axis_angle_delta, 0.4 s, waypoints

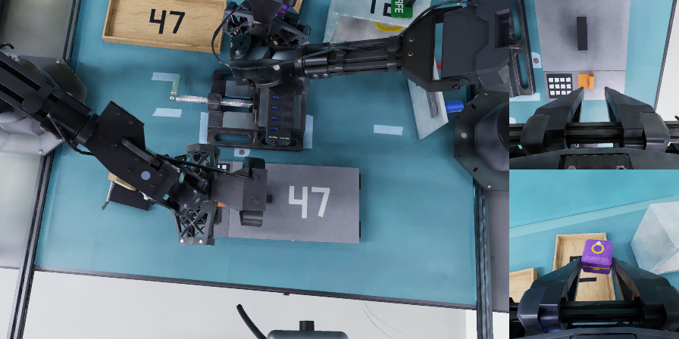R 201 -1 105, 83 -24 -50, -26 -96 3, 38. L -174 78 107, 1 -26 -96, -100 -3 0, 25. Camera -250 14 790, 20 1 -98, 8 -100 1

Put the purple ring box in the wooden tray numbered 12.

right position: 4.3 2.3 -1.5; rotation: 0.62 0.19 -0.76 3.1; gripper: 2.7
left position: 0.1 0.1 0.0; rotation: 0.37 -0.11 -0.92 0.2; gripper: 2.4
